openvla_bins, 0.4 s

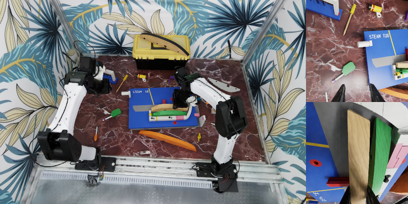R 119 21 1014, -28 49 82, 3 86 -51, 20. L -226 -63 905, 24 8 97, 97 -5 -24, 34. Camera 979, 1 -50 -87

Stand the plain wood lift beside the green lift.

128 131 133 128 128 128 0 128 128 128 128 128 128 97
